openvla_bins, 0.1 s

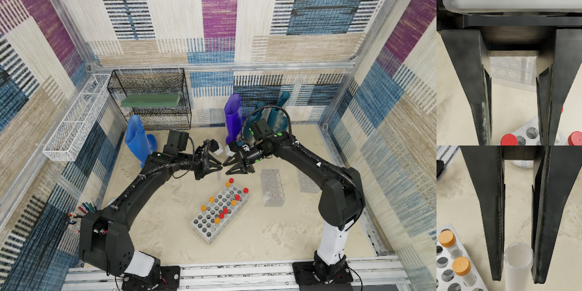R 34 86 781, -86 46 21, -25 -74 62, 35. L 2 75 761, 86 15 49, 22 74 -63, 14. Camera 887, -1 -63 -78

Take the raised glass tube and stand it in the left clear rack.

126 129 128 128 128 129 98 128 128 128 128 128 128 29
